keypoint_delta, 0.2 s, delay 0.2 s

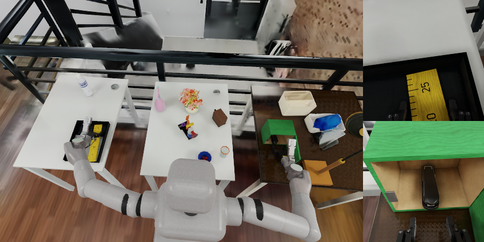R 634 1234 547, 7 55 84, 100 -1 -8, 47. L -601 1257 678, 1 67 74, 99 10 -11, 65. Camera 1279, 0 85 52, 100 0 0

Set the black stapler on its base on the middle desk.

R503504513497500500505500499 L500458491496500500505501499
